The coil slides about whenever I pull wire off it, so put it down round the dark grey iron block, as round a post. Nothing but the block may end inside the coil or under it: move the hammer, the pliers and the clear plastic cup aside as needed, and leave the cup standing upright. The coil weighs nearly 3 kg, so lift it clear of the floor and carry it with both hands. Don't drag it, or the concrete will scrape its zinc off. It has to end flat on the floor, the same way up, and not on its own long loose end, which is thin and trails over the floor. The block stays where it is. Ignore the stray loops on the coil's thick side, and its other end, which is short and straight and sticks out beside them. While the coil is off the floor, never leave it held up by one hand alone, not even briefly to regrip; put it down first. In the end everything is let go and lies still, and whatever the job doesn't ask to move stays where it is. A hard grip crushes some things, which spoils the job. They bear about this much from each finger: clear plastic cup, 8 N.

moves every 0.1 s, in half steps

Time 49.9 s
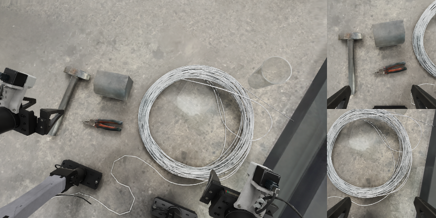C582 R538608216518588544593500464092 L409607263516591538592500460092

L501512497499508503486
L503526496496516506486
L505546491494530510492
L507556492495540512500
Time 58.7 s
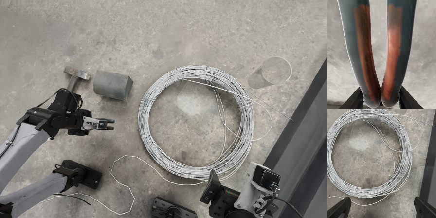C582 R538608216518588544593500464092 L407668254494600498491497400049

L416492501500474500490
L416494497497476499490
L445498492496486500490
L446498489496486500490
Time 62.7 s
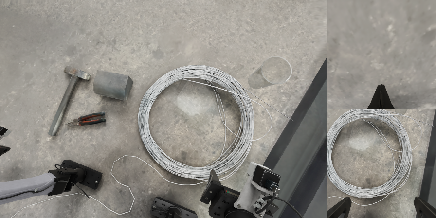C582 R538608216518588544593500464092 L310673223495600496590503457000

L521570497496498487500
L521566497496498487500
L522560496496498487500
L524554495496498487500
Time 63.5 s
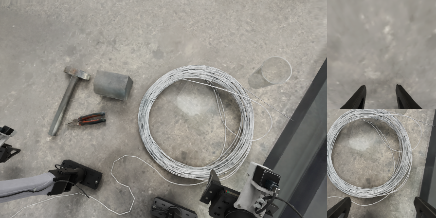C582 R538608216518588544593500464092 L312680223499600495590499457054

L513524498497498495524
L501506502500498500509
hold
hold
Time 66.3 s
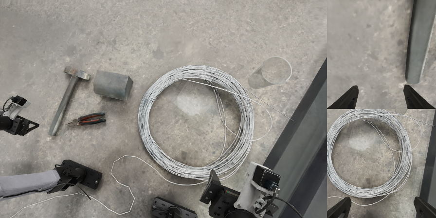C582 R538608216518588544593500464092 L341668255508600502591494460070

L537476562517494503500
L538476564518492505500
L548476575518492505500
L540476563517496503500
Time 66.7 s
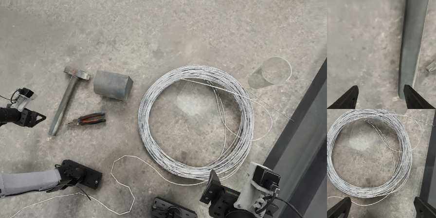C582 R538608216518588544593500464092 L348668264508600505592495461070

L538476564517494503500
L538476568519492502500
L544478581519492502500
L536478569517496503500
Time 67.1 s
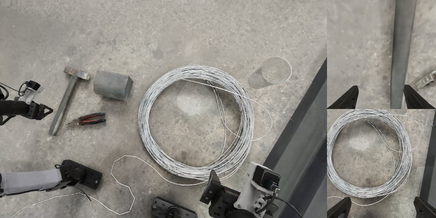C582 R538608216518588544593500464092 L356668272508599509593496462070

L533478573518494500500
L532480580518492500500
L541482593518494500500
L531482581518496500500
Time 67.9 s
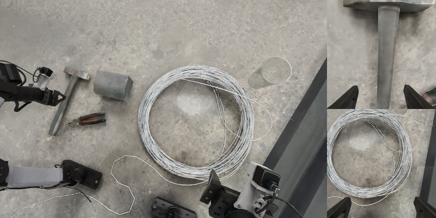C582 R538608216518588544593500464092 L369668286510598514594495465070

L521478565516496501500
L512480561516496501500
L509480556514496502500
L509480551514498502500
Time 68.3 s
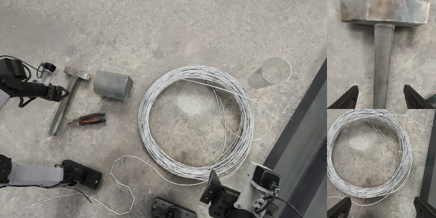C582 R538608216518588544593500464092 L372669291510598516594495467070

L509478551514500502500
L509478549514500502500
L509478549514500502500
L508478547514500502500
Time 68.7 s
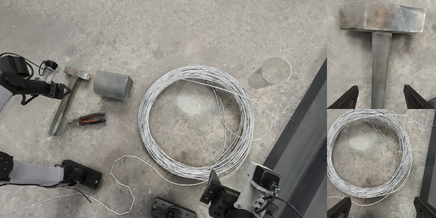C582 R538608216518588544593500464092 L374669293511598517594495467070

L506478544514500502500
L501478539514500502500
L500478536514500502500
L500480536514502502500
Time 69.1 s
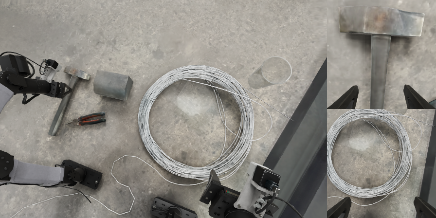C582 R538608216518588544593500464092 L374669294511598517595495468070

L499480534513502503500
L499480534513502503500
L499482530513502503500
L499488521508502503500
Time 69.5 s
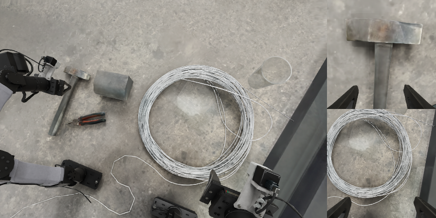C582 R538608216518588544593500464092 L374667298510597522594498467070

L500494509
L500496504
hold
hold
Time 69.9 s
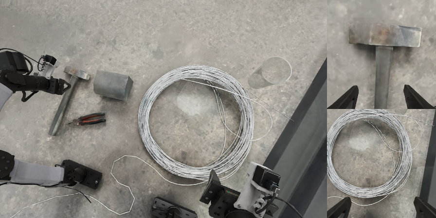C582 R538608216518588544593500464092 L374666299509597523594499467070

hold
L502518499
L503538501500504500500
L504560500
L508582494497508499500
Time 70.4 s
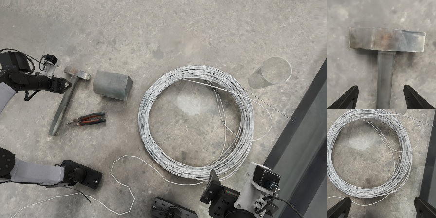C582 R538608216518588544593500464092 L374669301509596525594500466070

L510584488495506498500
L508574494496506500500
L507558501498506501500
L507550501
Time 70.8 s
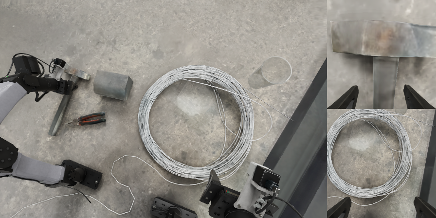C582 R538608216518588544593500464092 L375679302510597524594499465070

L505538493
L505530487
L504522480496504500460
L504522480495504498460
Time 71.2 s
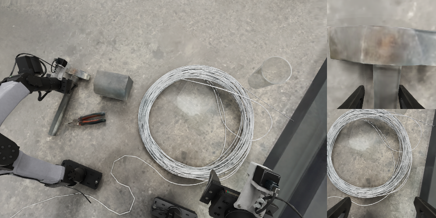C582 R538608216518588544593500464092 L376680303510596525593499464043

L505522478493504499460
L497520479495502503465
L497520479495502503465
L497520479495502503465
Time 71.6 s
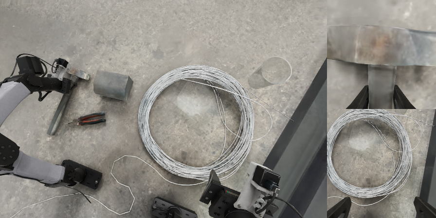C582 R538608216518588544593500464092 L376680303511596525593499464036

L492498479494500501490
L489474478494500501490
L487454478494502501490
L486432480494502501490
L487432482
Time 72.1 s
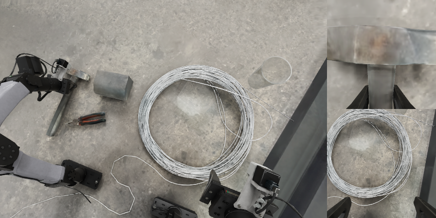C582 R538608216518588544593500464092 L376680301512597522593497463035

L486436489
L486440498
L485440505508500503490
L486440507509500505490
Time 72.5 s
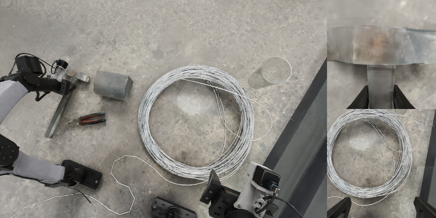C582 R538608216518588544593500464092 L376679300512598519593496462035

L486440507509500505490
L487442509511498504490
L489446514513498503490
L493450521515500504490
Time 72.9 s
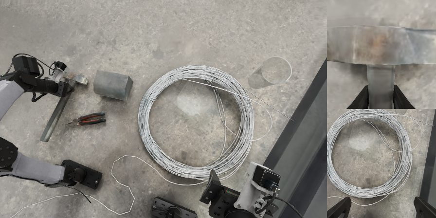C582 R538608216518588544593500464092 L375678296512598513593494464035

L496454533520502504490
L500462540521502503490
L502472537519502502490
L503486530513502500490
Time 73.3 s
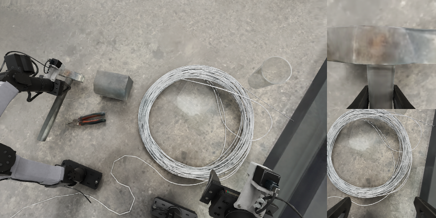C582 R538608216518588544593500464092 L374672298510598518593497464035

L503498521508502498490
L503502514
L503504510
L504504509
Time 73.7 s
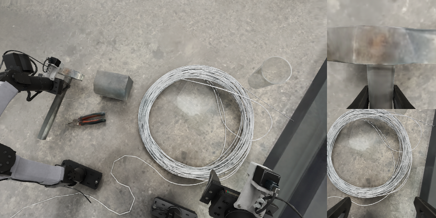C582 R538608216518588544593500464092 L373672299509597521593499464035

L505506506
L504506505
L503506501
L502508499
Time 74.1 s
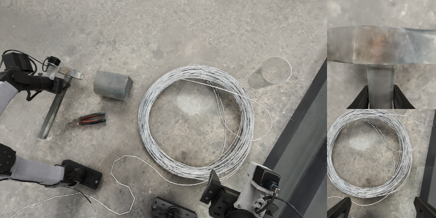C582 R538608216518588544593500464092 L374671300510597522593498463035

L502508499
L500508500
L499508498
L499508498
L501510497
L501510497
L475508494498494501490
L448508490498490501490
L424508486497484499490
L403508483498480501490
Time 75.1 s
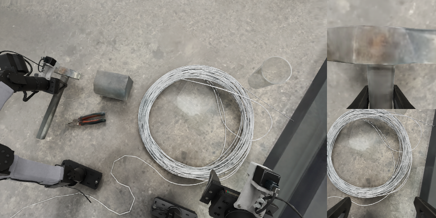C582 R538608216518588544593500464092 L368671300510597523594498467035

L407506483496480502490
L414506480496482500490
L421508481496484500490
L429508477493486499490
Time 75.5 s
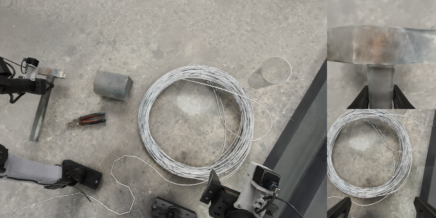C582 R538608216518588544593500464092 L354671299506596526597500477035

L430510474492486497490
L423510471492484497490
L430510470492484497490
L427510469491484495490
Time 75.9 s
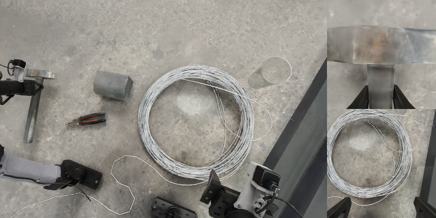C582 R538608216518588544593500464092 L340671297503596527599501485035

L427510469491484495490
L433510473493486495490
L431510469493484495490
L430508470492484493490
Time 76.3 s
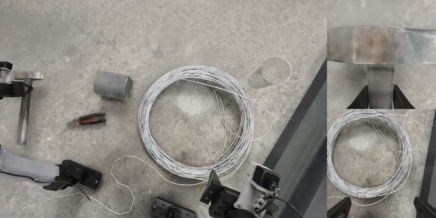C582 R538608216518588544593500464092 L327671295501596527600501494035

L437508471492484493490
L442520473492486493490
L453530472492486493490
L465536475491490491490
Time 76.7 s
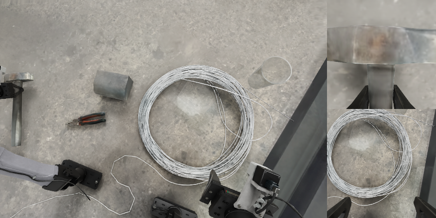C582 R538608216518588544593500464092 L314673293498596527600501503035

L485544478492494493490
L500542482492496493490
L508538485495498494490
L509536487496498495490
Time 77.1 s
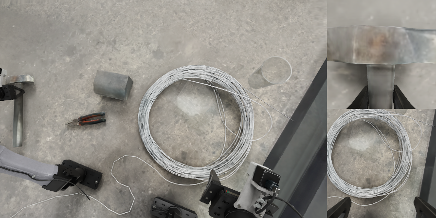C582 R538608216518588544593500464092 L312676292499597526600500505035

L510540488496498495490
L511546486495498494490
L514552484495498494490
L515554481492498493490
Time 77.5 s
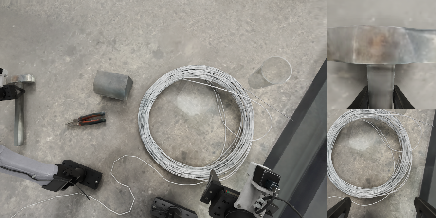C582 R538608216518588544593500464092 L311678293498596527600501505035

L515550481492498493490
L514540484495498494490
L514532484495498494490
L514532482495498494540
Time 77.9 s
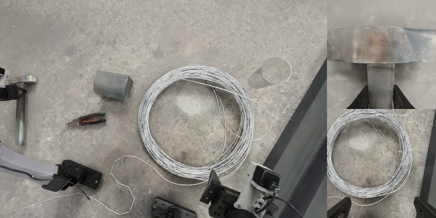C582 R538608216518588544593500464092 L311680294498596528600501505037

L517532480492498493540
L517534476490498494533
L526542458481496489500
L530544452478496486500
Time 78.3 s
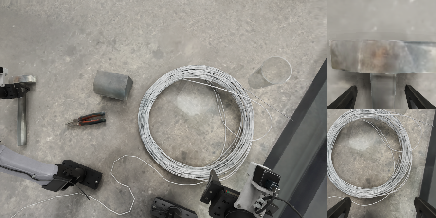C582 R538608216518588544593500464092 L310680296497595532600502504073

L525534456480496490500
L517522467483498493500
L513518471486498494500
L507510479489498496500
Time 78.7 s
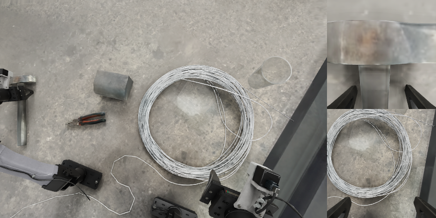C582 R538608216518588544593500464092 L312683293500596528600499504073

L504508485493498499500
L500506491
L500504496
L498504496
L499504498
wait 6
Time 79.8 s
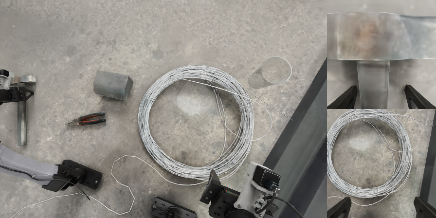C582 R538608216518588544593500464092 L313683292500597526600498505073

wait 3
L500480491
L501456484
L505420473
L507386468502502499500
L526380467504516503505
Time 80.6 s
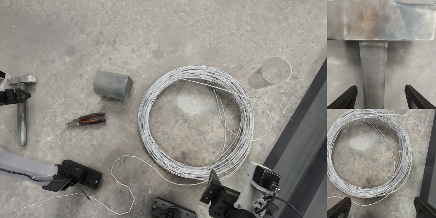C582 R538608216518588544593500464092 L314677286501598522600497507074

L545392469504528507505
L546424480504532507500
L564458480498540505500
L573480482496548506500
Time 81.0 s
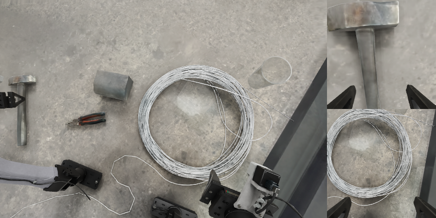C582 R538608216518588544593500464092 L320667280501598520600500496077

L563488492497540504500
L565480497501544506500
L564474498504548509500
L551474499504540509500
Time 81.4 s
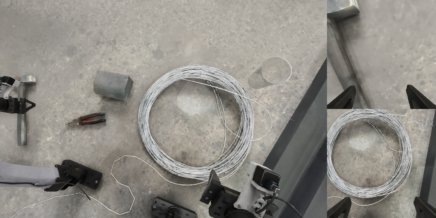C582 R538608216518588544593500464092 L332668276505599514598498478077

L555472502505544511500
L561476501505548511500
L551480499504540509500
L555478502507544510500
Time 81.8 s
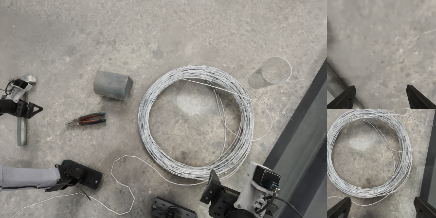C582 R538608216518588544593500464092 L340668273506599511593499463077

L558478500507548510500
L547482501506540508500
L555480504506544508500
L562482499504548509500
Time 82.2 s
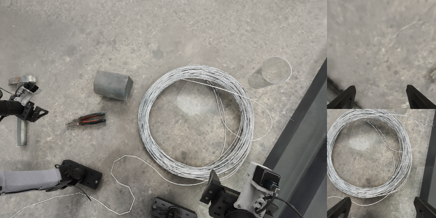C582 R538608216518588544593500464092 L349667270505600508586500448077

L551484499504540507500
L556482501505542506500
L561484497504546507500
L553486494503538505500
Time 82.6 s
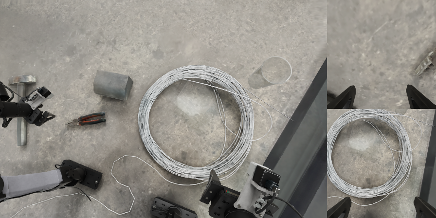C582 R538608216518588544593500464092 L360667267503600504573501432077

L561484497503542505500
L565484492503544505500
L554488491502538504500
L562488490499542503500
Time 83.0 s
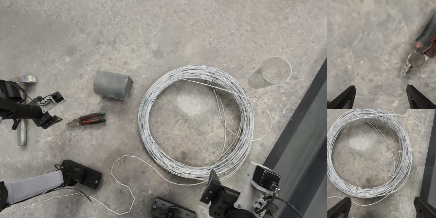C582 R538608216518588544593500464092 L369667265501600503560501420077

L565488488497544504500
L554490487499536503500
L565488484496542502500
L564488480496540502500
